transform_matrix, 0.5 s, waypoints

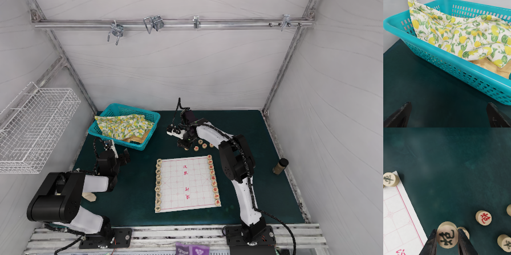R 429 0 73, 19 47 -86, 93 -37 1, 25. L 376 330 79, 88 21 -42, 24 -97 1, 93. Camera -127 -52 872, 64 -1 -77, -2 -100 0
right matrix: 0.312 0.930 0.193 0.429 0.805 -0.367 0.467 0.000 0.506 0.010 -0.863 0.073; gripper: 0.025
left matrix: 0.408 0.240 0.881 0.376 0.108 -0.971 0.215 0.330 0.907 0.007 -0.422 0.079; gripper: 0.093

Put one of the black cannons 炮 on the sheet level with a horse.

right matrix: 0.330 0.910 0.252 0.359 0.764 -0.414 0.495 0.045 0.554 0.029 -0.832 0.076; gripper: 0.020
left matrix: 0.408 0.240 0.881 0.377 0.106 -0.971 0.215 0.330 0.907 0.006 -0.421 0.079
